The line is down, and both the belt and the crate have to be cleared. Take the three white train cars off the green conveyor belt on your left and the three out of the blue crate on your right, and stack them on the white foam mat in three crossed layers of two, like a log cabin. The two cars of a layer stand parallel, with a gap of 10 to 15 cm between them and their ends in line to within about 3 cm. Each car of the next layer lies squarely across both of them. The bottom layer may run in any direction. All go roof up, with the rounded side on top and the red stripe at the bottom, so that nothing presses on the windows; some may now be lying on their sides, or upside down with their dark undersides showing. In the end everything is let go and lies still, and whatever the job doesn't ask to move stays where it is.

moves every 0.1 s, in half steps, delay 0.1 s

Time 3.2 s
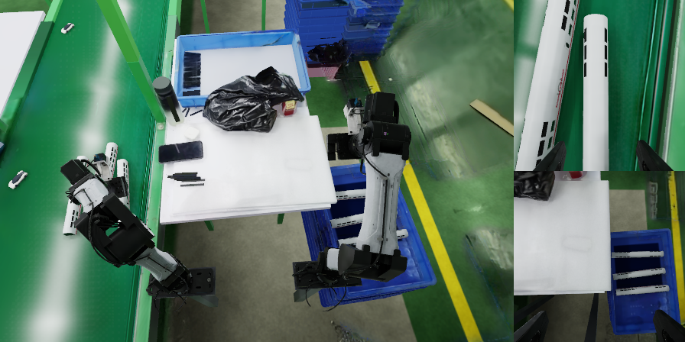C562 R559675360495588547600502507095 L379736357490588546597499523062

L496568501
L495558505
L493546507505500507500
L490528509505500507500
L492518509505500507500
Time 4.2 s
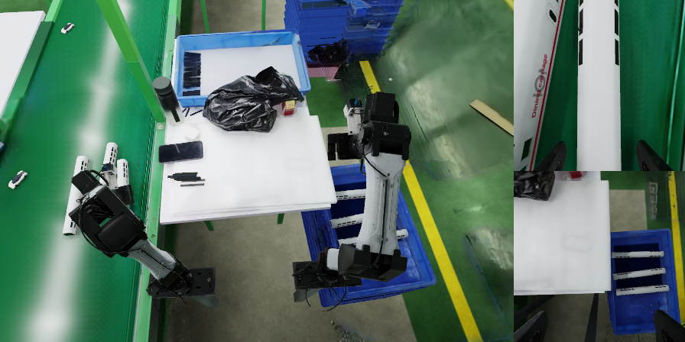C562 R559675360495588547600502507095 L378748357489588547597500523062

L502506498
L502504498
hold
hold
hold
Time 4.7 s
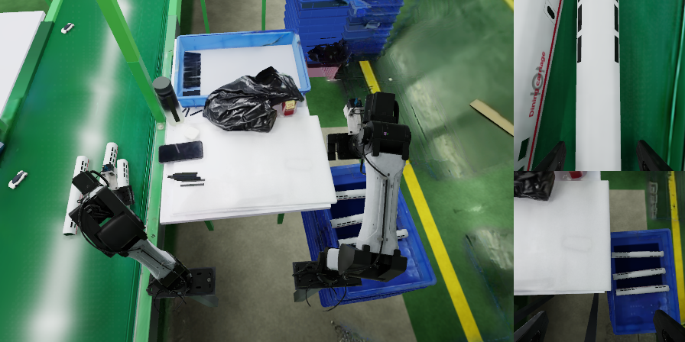C562 R559675360495588547600502507095 L378748357489588547597500523062

hold
R508498499500500500470 L502500500500500500463
R518494501500500500470 L502500500500500500463
R538532502500506500484 L502500500498500500480
R559568502500510500500 L502498500498500500492
R569610501500524500500 L500484500498500500491
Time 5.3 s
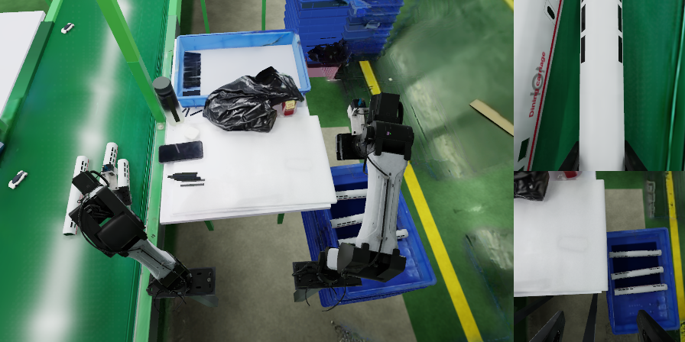C562 R565681359497589545600502503065 L378748357489588547597500523034

R574618508506532499500 L500470500500500500491
R574614519513542496500 L502428500
R583608526517552493500 L508386501
R588606529518558491500 L546362518502512502490
R592606530518562489500 L584358530503522505490
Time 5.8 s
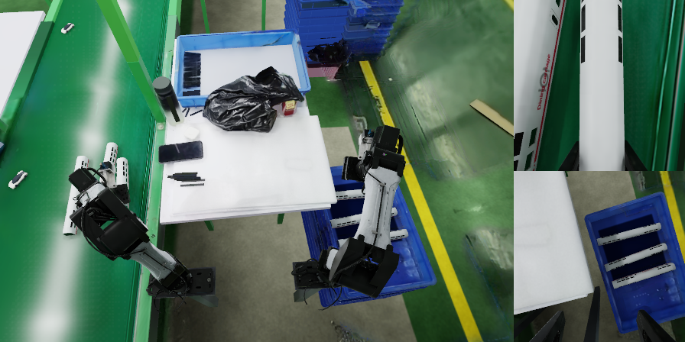C562 R577711357506592539597503478065 L379738358490588547598500522034

R596606530518566489500 L628400536498540500490
R598610531516566491500 L645436533494550497490
R601614529514568490500 L641462530494556497490
R601614529514568488500 L641466532496560499490
R599614527516568487500 L639462540502564500490
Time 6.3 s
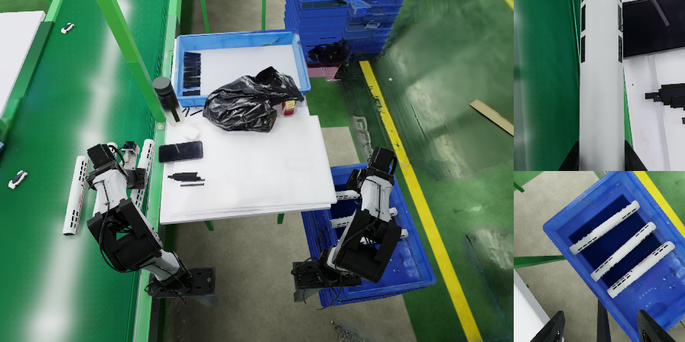C562 R591739357522592533582500443065 L406728365507589545599498489034

R599614525516568487500 L636460545506566501490
R597614525516570487500 L636464545508568501490
R595616524517570485500 L637474543506568499490
R588620521515570484500 L639484544502568498490
R584622520515570484500 L637486541502568498490
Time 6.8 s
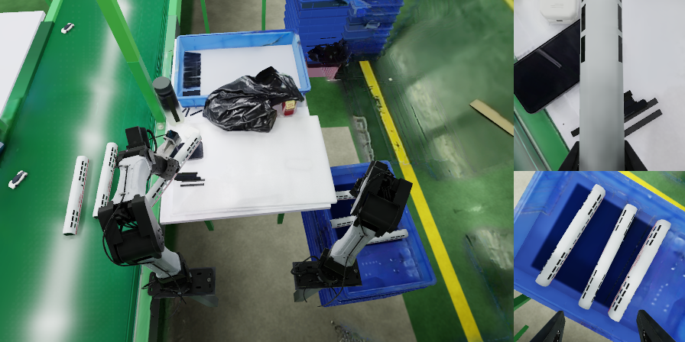C562 R604769357535592519555497416065 L434724374526588539585499447034

R579618524515564482500 L639484542502568498490
R577618525517558483500 L639482540502568498490
R560606518515546484500 L639482540502568498490
R547594512512534488500 L640484536500568498490
R535564508510522490500 L638486534500568498490
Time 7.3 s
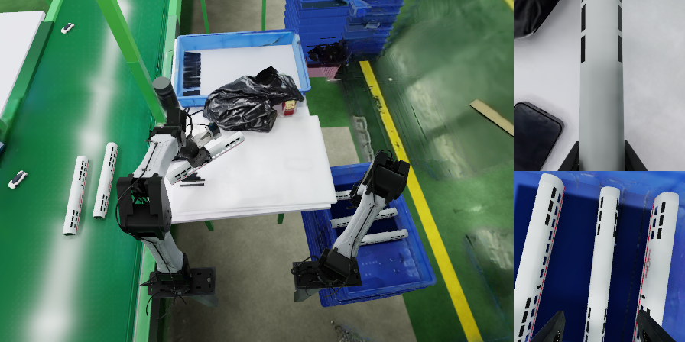C562 R612796359543590510528498404065 L461724385540588525553500415034

R527542507508516489500 L639488530498568498490
R524518504504512490500 L638496525496562497490
R518506499501510492500 L638502521494558497490
R515502496499508494500 L618516512494542497490
R512504492499506496500 L599524505492530499490
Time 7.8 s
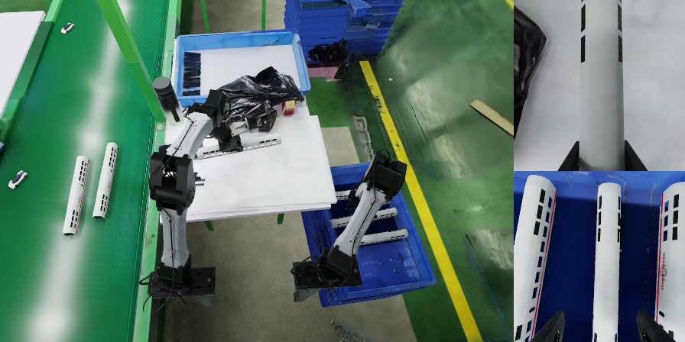C562 R615801361546588512523501403065 L489726395547588510517502401034

R510504491497506495500 L558526494492516499490
R508504491497506495500 L533520495494508499490
R508506491496504497500 L514508492
R504504490 L509498495
R501504492 L507496497
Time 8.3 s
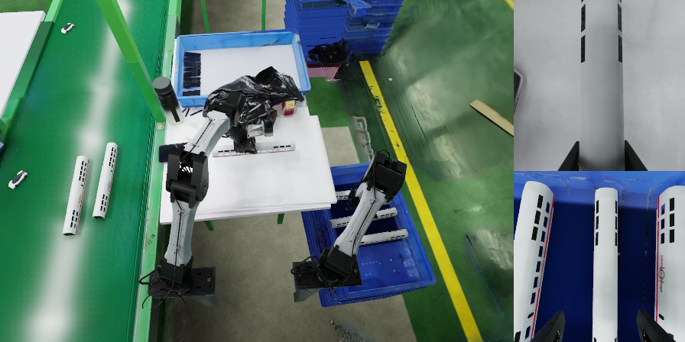C562 R616801360547587510521500402065 L496731395547588504510499401034

R501500496 L507496497
L507496497
L505496497
L504496499
L504496499
L502496498
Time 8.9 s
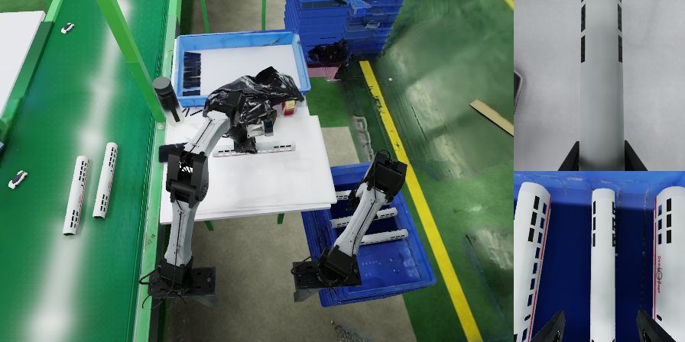C562 R616801360548587510521500402065 L497731395547588504510499401034

hold
hold
hold
hold
hold
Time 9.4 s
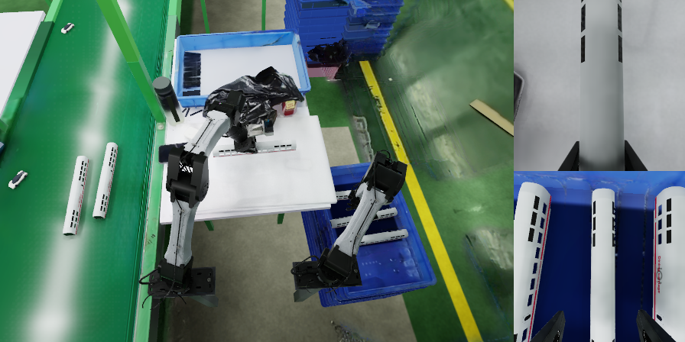C562 R616801360548587510521500402065 L497730395548588504510499401034

hold
R500512498 L500508500
R503522496 L500514500
R505548495500502500500 L500534500
R508568499 L500552498
R509572508 L500564498
R510568512507500497500 L500562502
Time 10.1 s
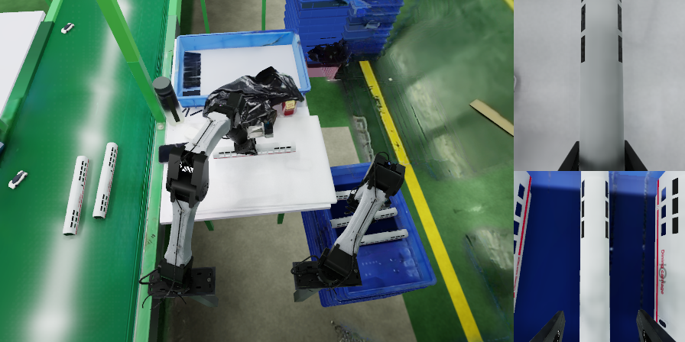C562 R615812357546589506520497402065 L496735394547588502510497401034

R511544516509500495500 L501548504
R513528518509500495500 L501536504
R511508518509500495500 L501522504
R509502518507500495500 L502516502
R508498515505500497500 L500516500
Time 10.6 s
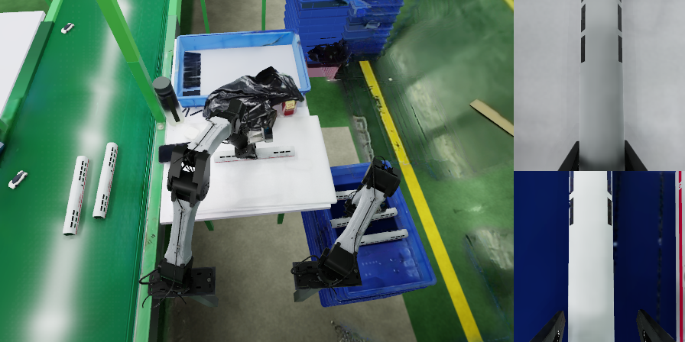C562 R616818357547588507520498402065 L497740395548588503510499401034

R506498511 L498516498
R505500509 L499516496
R501500506 L499516496
R501500506 L499512496
R501500506 L500508498
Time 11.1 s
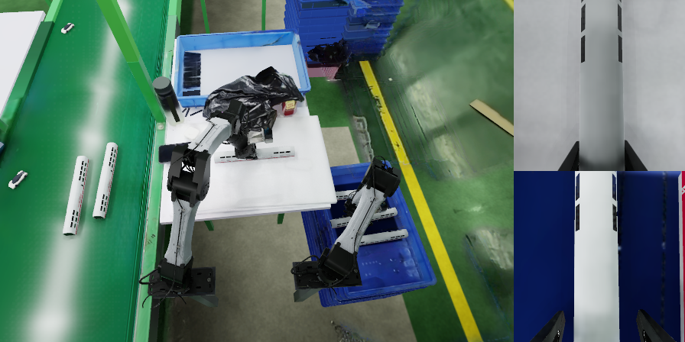C562 R617818358547588508519499402065 L497741395548588504510499400034

R501500504 L500508498
L500508498
L500508498
L500506498
L498506498
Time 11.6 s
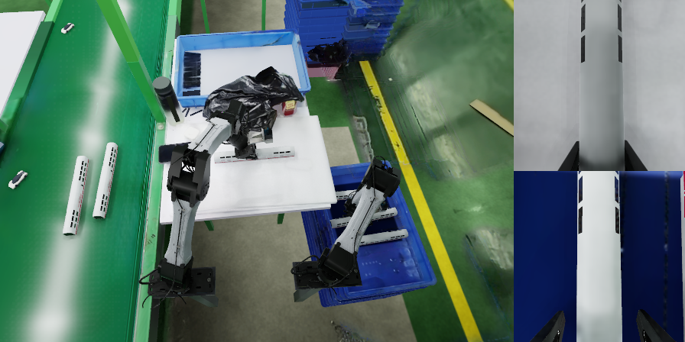C562 R617818359548587509519499402065 L497741395548588504510499400034

L498506498
L500506498
L500506498
L500506498
R500500500500500500460 L500504498500500500533
R500500500500500500460 L498500498500500500533
R500500500500500500479 L500498498500500500521
R500500500500500500492 L502490502
R500484500500500500492 L500476502
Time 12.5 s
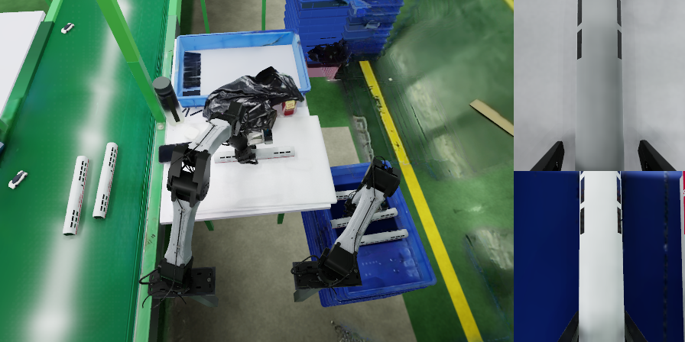C562 R617818359548587509519499402034 L497742394548588503510498400065

R500468500500500500492 L500460502
R500422500 L488422498
R503378505502498500490 L480384499
R506336515504484501490 L429382486502492500500
R507320521504472501490 L379392471502484500500
